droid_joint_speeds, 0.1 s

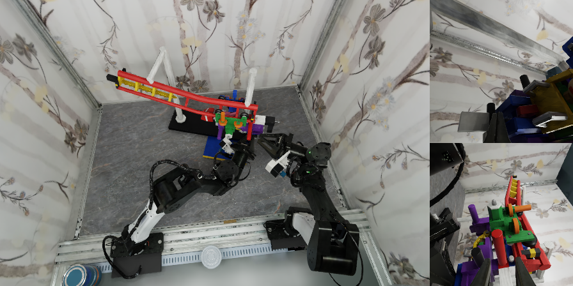R joints -12 55 23 51 -74 -67, 255 -195 295, 47 88 8, 5 -11 99, 25. L joints -64 132 73 78 -30 -105, 333 -181 208, 81 -52 27, 1 47 88, 0. Camera -129 -4 961, 50 -3 -86, -10 -99 -2

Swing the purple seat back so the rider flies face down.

[0.00, 0.00, 0.00, 0.01, 0.00, 0.00, 0.74, 0.00, 0.00, 0.00, 0.00, 0.00, 0.00, 1.00]
